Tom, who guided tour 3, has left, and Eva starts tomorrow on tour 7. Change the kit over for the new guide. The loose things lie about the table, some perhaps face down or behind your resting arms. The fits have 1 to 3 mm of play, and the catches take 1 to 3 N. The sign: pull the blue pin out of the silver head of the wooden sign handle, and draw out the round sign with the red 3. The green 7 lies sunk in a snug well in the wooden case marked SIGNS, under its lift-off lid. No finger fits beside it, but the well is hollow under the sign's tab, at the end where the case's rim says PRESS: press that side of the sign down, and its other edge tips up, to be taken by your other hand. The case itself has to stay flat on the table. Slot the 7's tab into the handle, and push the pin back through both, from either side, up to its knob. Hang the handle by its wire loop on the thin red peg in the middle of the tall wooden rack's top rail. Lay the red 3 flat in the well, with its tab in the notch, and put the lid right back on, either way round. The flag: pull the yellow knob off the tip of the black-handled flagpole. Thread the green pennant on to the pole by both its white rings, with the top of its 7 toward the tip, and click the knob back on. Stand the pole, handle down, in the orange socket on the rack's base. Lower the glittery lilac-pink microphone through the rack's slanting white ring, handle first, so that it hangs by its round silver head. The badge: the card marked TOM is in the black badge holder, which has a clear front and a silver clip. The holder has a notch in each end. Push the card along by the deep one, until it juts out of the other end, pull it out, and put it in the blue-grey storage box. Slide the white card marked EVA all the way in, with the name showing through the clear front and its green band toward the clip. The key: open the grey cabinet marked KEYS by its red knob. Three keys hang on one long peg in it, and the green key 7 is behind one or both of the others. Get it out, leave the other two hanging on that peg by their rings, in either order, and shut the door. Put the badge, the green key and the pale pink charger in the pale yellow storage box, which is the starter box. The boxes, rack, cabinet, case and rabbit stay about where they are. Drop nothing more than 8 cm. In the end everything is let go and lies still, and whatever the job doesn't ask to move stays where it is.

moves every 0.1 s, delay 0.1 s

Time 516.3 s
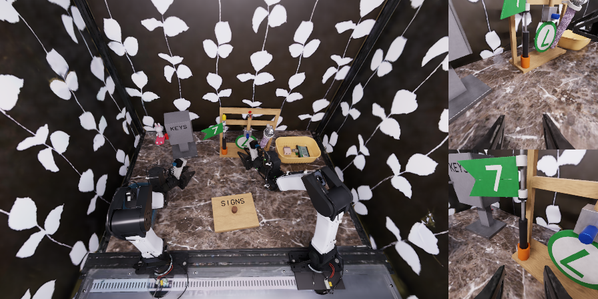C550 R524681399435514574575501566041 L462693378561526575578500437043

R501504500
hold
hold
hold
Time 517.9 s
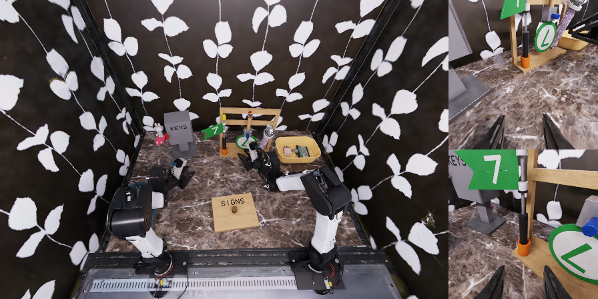C550 R524682399435515574575501566041 L462693378561526575578500437043

hold
hold
hold
hold
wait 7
done
